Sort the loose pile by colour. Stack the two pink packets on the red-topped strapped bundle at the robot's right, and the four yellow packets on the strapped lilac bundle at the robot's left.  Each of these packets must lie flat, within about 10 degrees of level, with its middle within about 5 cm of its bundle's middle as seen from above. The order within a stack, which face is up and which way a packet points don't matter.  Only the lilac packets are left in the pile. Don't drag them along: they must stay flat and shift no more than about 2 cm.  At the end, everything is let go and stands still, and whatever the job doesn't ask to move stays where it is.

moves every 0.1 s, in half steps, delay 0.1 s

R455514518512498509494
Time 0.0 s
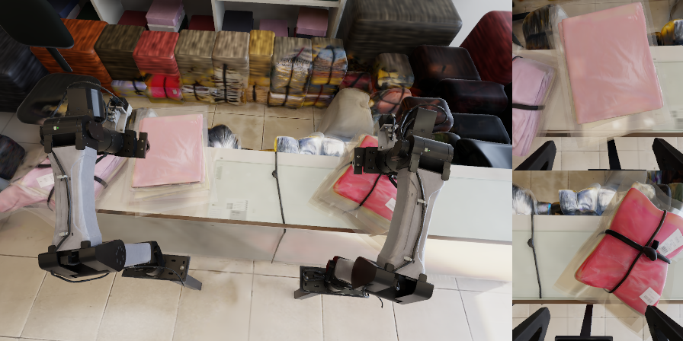C562 R583658338502590544600502493092 L416661353501588547600503492092

R410528538523494519494
R372534552534492530492
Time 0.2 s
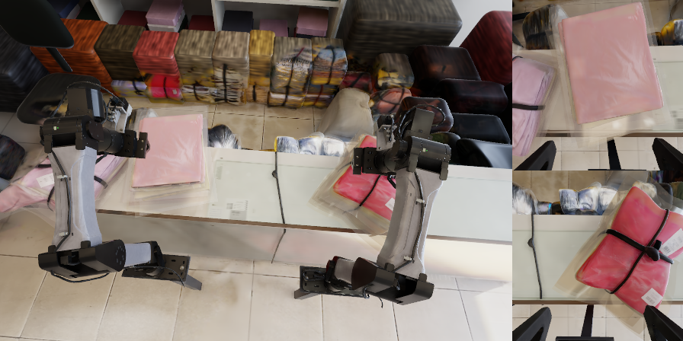C562 R580661339500590543600503494088 L416661353501588547600503492092

R363516565544496538494
R364504577546498550492
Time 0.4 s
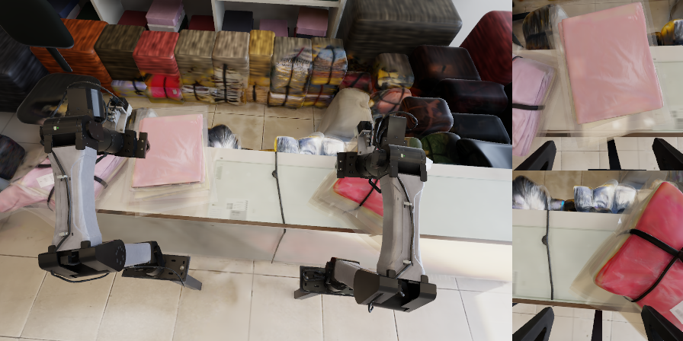C562 R569668341492589545600509500083 L416661353501588547600503492092

R360502583545498556494
R356500585539496564491
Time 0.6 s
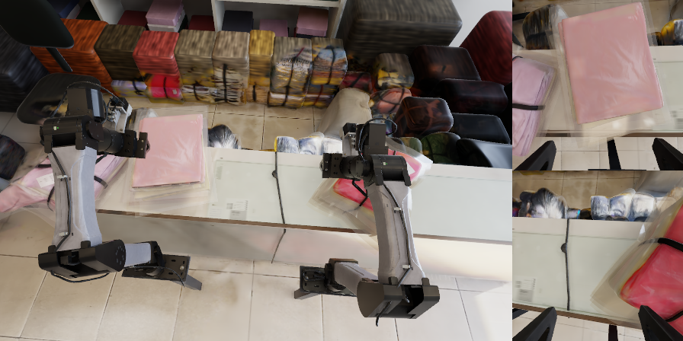C562 R559672345483584551598519503078 L416661353501588547600503492092

R352496583535492568494
R350490583530488573492
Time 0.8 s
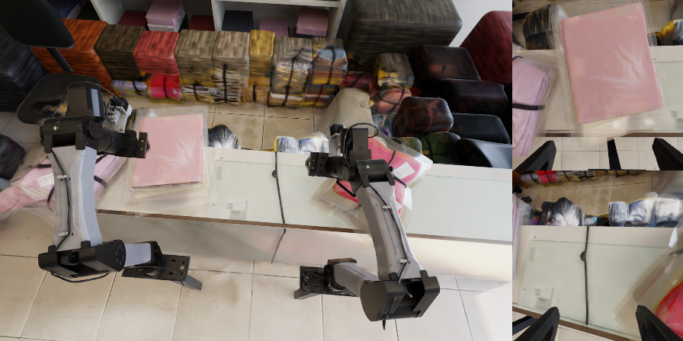C562 R548676350471578555595531506073 L416661353501588547600503492092

R346492584524484575494
R342498582512480578491
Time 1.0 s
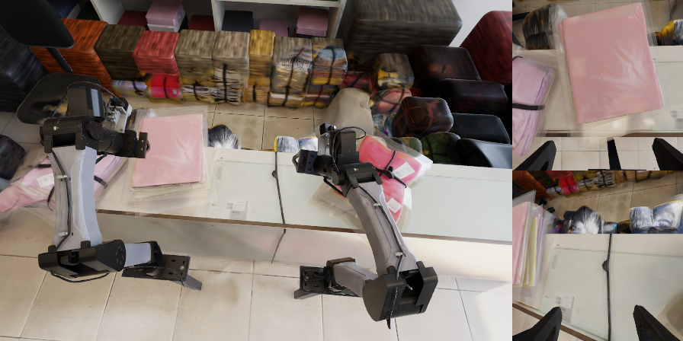C562 R538679354458570557589545510068 L416661353501588547600503492092

R340500576506476580494
R339492572500472580492
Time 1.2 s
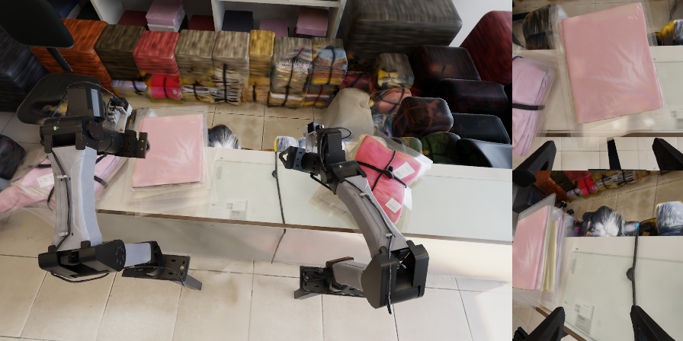C562 R527684360445563555580558513063 L416661353501588547600503492092

R339490566496468580494
R339488560488464581492
